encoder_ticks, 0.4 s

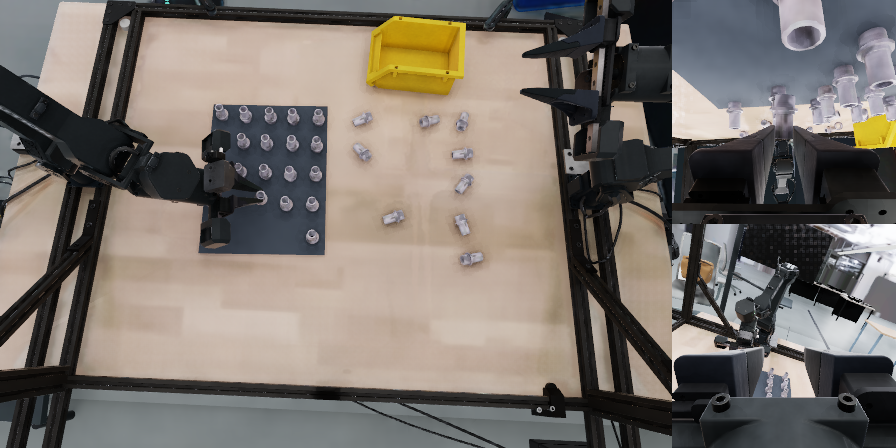R joints 0 27 43 -20 1 160, 6 -213 358, 2 100 -8, 94 1 35, 35. L joints -20 76 22 12 -22 -13, -49 141 64, 12 -77 -62, 99 10 7, 15. Camera -296 -3 768, 28 0 -96, 4 -100 1
2047,2355,2540,1823,2055,3864,35,1821,2909,2296,2182,1794,1896,15

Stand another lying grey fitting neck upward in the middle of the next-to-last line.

2045,2367,2539,1823,2050,3865,35,1809,2980,2246,2323,1766,1837,0
